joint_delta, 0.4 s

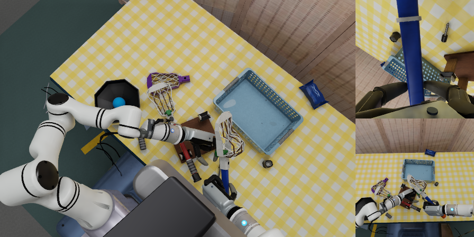R joints 102 -62 -59 -110 -102 76 -63, 315 -133 191, 70 -5 -71, -38 82 -43, 21, tips -10 78 127, -9 124 134, -15 89 80, -33 88 75, -52 93 72. L joints -35 -103 -61 -106 136 -38 271, 337 -50 178, -44 -87 -20, 83 -31 -46, 28, tips -7 75 129, -5 127 137, 5 90 80, 22 91 75, 41 97 72. Camera 210 -18 1110, 17 16 -97, 67 -74 0

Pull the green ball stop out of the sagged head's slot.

R500500500500500500500479t500500500i500500500r500500500 L529510433429473369361506t500501500i500499500
